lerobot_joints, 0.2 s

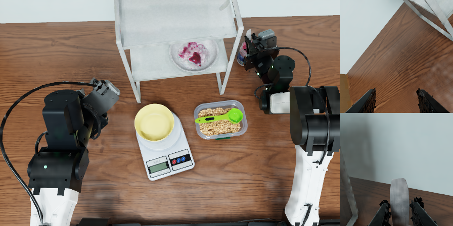R joints 2 137 68 67 -17 -4, 591 -198 116, 96 29 -3, 30 -95 5, 16. L joints -3 57 55 -34 -5 49, 319 253 281, 81 8 -58, -41 -64 -65, 35. Camera 33 40 911, 36 3 -93, -1 -100 -3
{"right_j1.pos": 1.7, "right_j2.pos": 136.6, "right_j3.pos": 67.8, "right_j4.pos": 67.1, "right_j5.pos": -17.4, "right_j6.pos": -3.6, "right_grip.pos": 18, "left_j1.pos": -2.7, "left_j2.pos": 57.1, "left_j3.pos": 55.0, "left_j4.pos": -33.6, "left_j5.pos": -5.5, "left_j6.pos": 49.2, "left_grip.pos": 39}

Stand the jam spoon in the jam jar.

{"right_j1.pos": 1.7, "right_j2.pos": 136.8, "right_j3.pos": 67.8, "right_j4.pos": 67.3, "right_j5.pos": -17.4, "right_j6.pos": -3.6, "right_grip.pos": 51, "left_j1.pos": -2.7, "left_j2.pos": 57.1, "left_j3.pos": 55.0, "left_j4.pos": -33.6, "left_j5.pos": -5.5, "left_j6.pos": 49.2, "left_grip.pos": 40}
